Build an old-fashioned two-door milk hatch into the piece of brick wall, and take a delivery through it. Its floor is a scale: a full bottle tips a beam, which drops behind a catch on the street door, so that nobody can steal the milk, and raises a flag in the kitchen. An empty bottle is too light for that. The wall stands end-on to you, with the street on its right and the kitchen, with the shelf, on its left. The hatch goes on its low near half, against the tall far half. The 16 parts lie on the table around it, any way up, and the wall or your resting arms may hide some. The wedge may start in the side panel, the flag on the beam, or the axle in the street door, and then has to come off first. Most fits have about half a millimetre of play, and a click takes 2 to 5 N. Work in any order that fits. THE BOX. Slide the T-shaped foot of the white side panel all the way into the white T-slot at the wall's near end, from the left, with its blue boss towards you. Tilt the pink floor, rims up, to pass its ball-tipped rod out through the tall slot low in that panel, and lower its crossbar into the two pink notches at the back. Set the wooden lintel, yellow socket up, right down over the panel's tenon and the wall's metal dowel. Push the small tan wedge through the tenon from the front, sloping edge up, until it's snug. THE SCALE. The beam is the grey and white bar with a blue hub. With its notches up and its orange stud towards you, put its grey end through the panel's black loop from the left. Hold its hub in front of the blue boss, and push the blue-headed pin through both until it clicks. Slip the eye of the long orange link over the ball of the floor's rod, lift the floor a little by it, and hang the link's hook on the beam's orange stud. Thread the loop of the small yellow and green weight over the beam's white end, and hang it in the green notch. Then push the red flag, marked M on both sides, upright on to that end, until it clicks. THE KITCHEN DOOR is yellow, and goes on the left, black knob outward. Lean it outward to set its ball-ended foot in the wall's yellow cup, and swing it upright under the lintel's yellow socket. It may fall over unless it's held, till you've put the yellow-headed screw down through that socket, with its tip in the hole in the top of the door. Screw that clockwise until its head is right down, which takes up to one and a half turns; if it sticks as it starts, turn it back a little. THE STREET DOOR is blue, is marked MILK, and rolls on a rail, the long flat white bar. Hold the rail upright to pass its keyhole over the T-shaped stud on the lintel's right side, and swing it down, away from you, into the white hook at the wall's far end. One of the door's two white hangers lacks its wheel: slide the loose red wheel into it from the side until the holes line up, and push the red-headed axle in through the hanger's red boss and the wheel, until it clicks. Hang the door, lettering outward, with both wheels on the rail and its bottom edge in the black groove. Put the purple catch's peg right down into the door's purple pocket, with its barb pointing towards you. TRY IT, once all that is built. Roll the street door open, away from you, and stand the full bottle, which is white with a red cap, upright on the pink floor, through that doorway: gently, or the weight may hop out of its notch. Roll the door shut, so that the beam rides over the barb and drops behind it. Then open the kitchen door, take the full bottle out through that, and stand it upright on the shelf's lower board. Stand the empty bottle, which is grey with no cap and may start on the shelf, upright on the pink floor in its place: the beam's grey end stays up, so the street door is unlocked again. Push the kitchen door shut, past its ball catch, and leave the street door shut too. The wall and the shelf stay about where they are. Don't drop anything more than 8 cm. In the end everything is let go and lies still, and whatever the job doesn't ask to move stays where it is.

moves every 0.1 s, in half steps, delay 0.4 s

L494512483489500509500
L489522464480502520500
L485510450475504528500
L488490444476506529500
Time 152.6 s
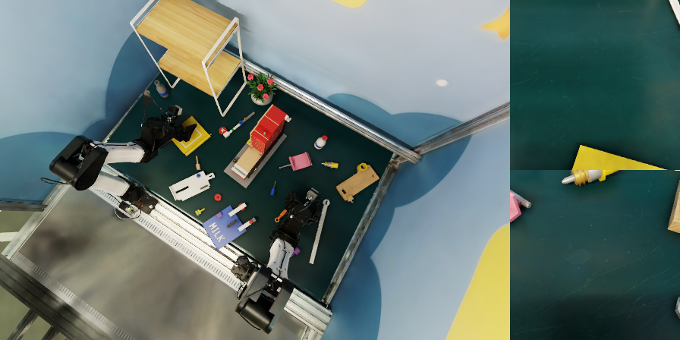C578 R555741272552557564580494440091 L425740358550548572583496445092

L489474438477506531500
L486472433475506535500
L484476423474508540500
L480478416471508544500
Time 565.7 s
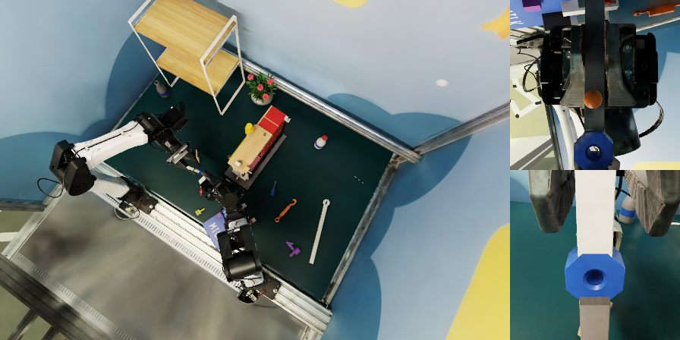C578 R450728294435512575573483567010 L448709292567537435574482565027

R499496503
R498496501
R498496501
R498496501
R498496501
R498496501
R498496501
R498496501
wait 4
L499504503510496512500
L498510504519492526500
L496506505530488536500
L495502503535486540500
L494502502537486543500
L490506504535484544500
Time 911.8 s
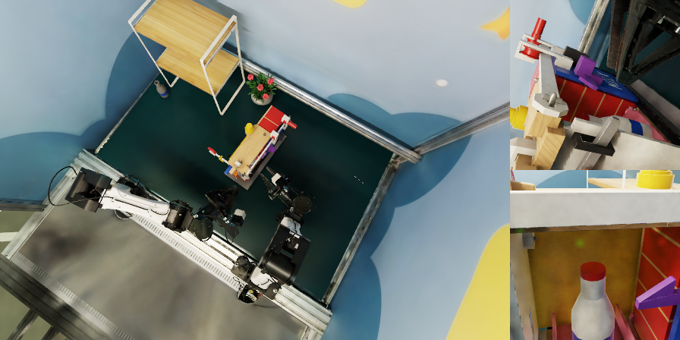C578 R509718294432501573573498568029 L484706277570522568518586453017

R525512503485498498500
R533504507485498495500
R541496512489496493500
R540494510489496493500
R537496510489494493500
R531498508490494495500
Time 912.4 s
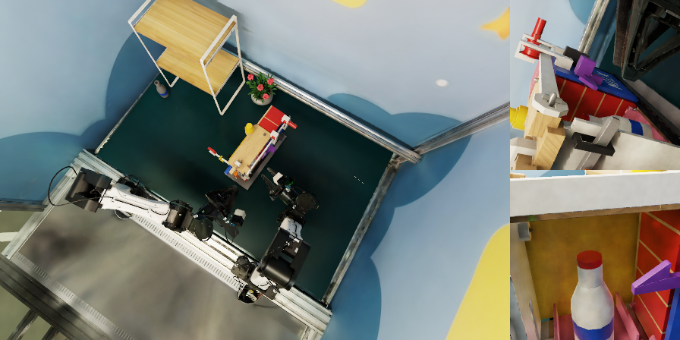C578 R511719294432505573574503568029 L484706277570522568518586453017

R528498511490492495500
R525496513490492495500
R523494521489490493500
R521502525487488494500
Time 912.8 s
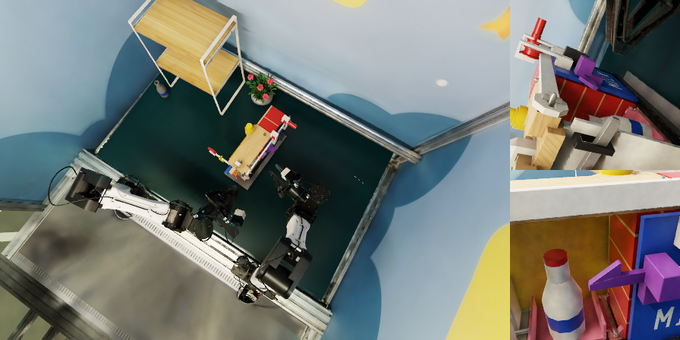C578 R518717296433511573574503567029 L484706277570522568518586453017

R514516534483486496500
R507530538477484498500
R501534547476482496500
R501532554476482496500
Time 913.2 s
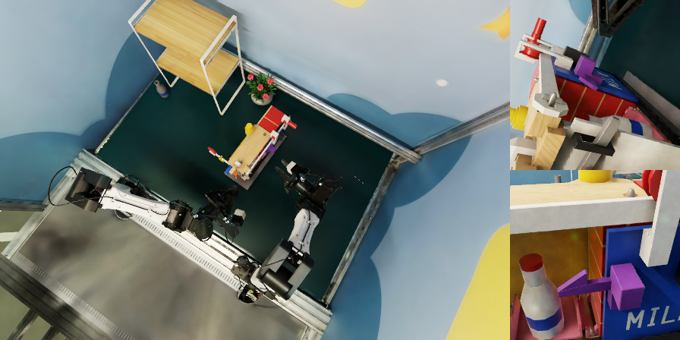C578 R523713300432516572573501568029 L484706277570522568518586453017

R493530552478482495500
R489532542479484497500
R488532526483488499500
R491528520486490500500
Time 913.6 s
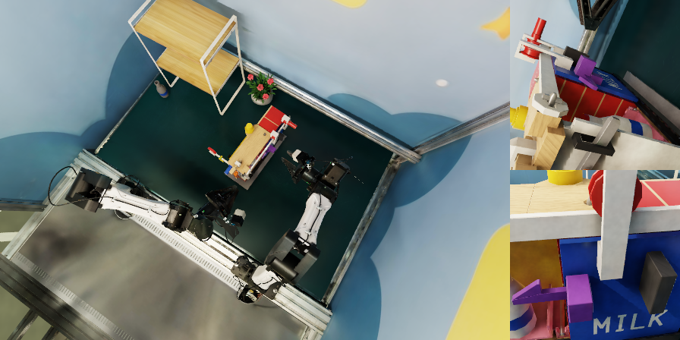C578 R528711308430523567569500572029 L484706277570522568518586453017

R493526519488490500500
R495524522493492500500
R493524519494492502500
R489526509492494503500
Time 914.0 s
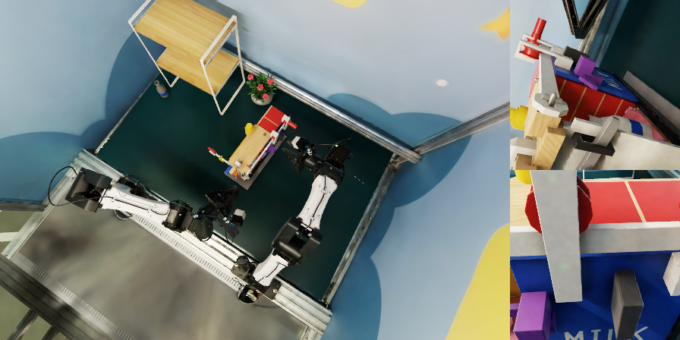C578 R529711317426530560563501577029 L484706277570522568518586453017

R491524513494494502500
R492524514494494502500
R494522520496494500500
R493524519496494500500
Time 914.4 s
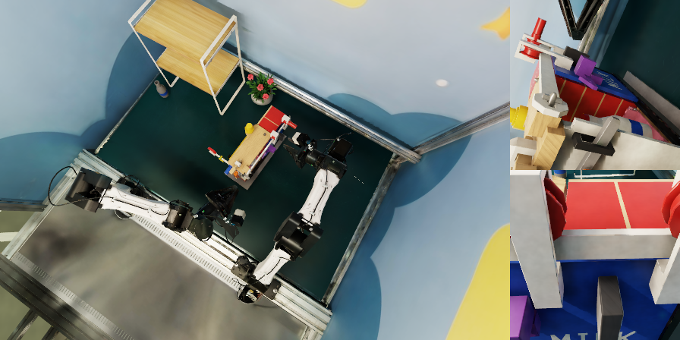C578 R530711320425532559562500579029 L484706277570522568518586453017

R491526513497494502500
R490526506495496503500
R490526504495496503500
R489526502495496503500
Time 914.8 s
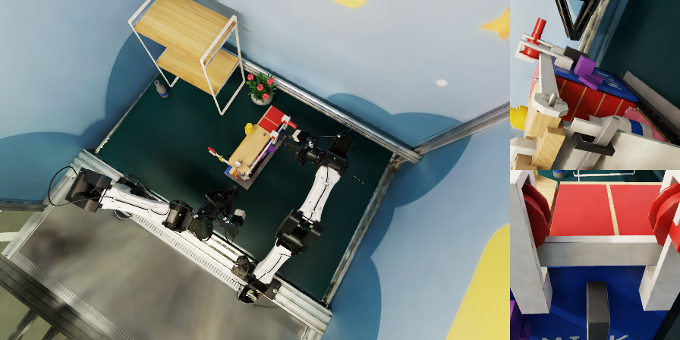C578 R531711322425532558561499579029 L484706277570522568518586453017

R489526502493496504500
R489526502493496504500
R492524503495496503500
R494514502
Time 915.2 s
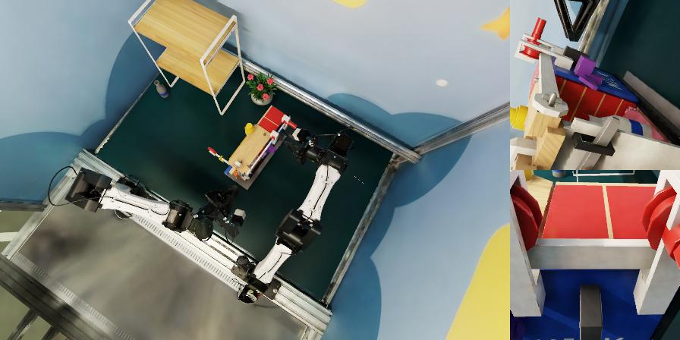C578 R531711323425533558561498580029 L484706277570522568518586453017

hold
R500494500
R501494502
hold
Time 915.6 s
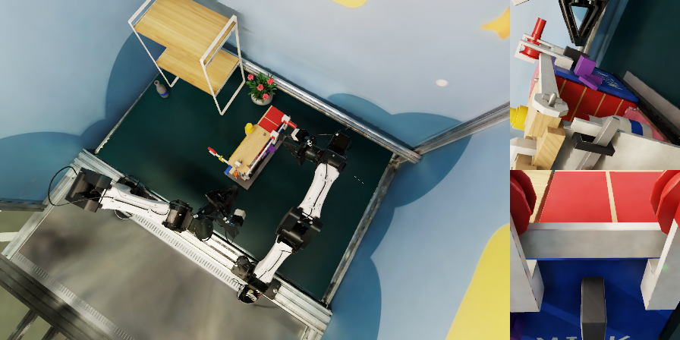C578 R530714324424533556559501580029 L484706277570522568518586453017

hold
hold
hold
hold
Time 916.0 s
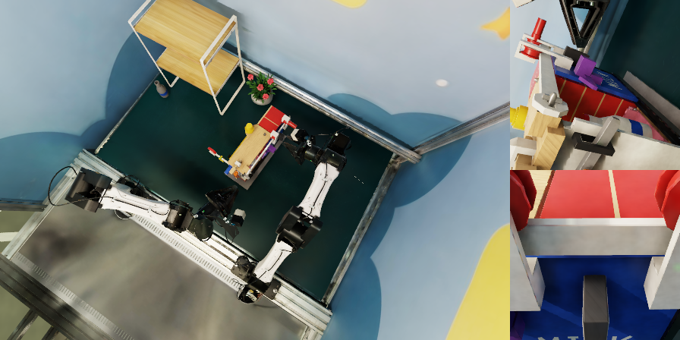C578 R530714324424533555559501581029 L484706277570522568518586453017

R491500515504502500500
R482502531506502498500
R466508529506502498500
R456502521506500498500
R457494492
R465474470508502495500
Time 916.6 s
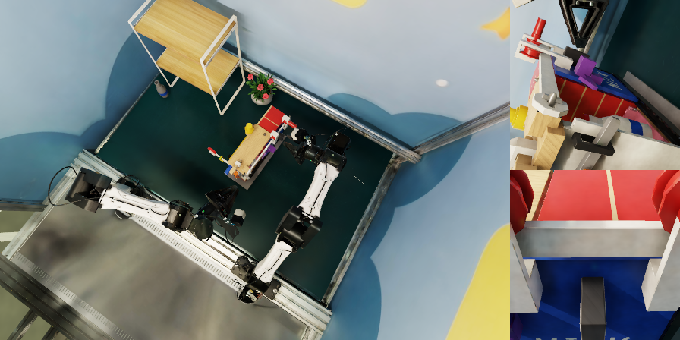C578 R529715325424533556559500581029 L484706277570522568518586453017

R468458454510504494500
R470454453512504492500
R467464455510502494500
R468474461507502496500
